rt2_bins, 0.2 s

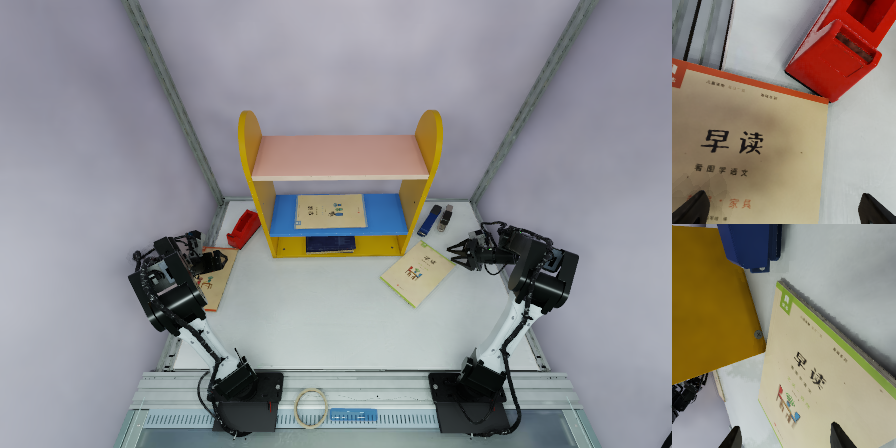R 410 -365 76, 39 73 -56, -26 -50 -83, 49. L 389 498 58, 64 -18 -75, 7 -96 28, 85. Camera -126 65 894, 64 -1 -77, 0 -100 1

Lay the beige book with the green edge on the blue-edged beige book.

0 140 119 124 126 126 132 115 128 128 128 128 128 128 16
